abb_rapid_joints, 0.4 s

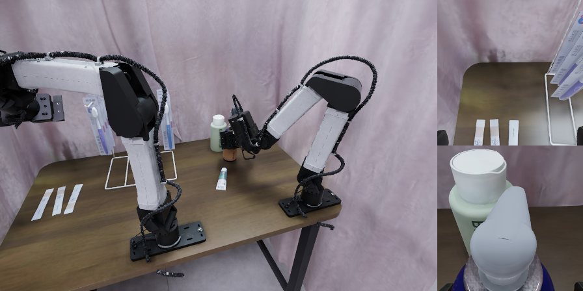R joints 43 81 25 27 43 19, 327 -85 109, 93 -7 -35, -6 -100 3, 84. L joints 63 91 96 -60 47 49, 279 507 300, 83 1 -56, 0 -100 -2, 94. Camera -458 237 559, 82 -27 -50, -32 -95 0
T_ROB_R: MoveAbsJ [42.9,81.1,25.1,27.4,43.1,18.6], vmax, fine, tool0;
T_ROB_R: g_MoveTo 84.2;
T_ROB_L: MoveAbsJ [63.3,91.3,95.5,-59.6,47.3,48.5], vmax, fine, tool0;
T_ROB_L: g_MoveTo 94.0;

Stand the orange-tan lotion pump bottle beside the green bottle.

T_ROB_R: MoveAbsJ [42.8,82.5,26.9,27.4,41.2,18.5], vmax, fine, tool0;
T_ROB_R: g_MoveTo 83.6;
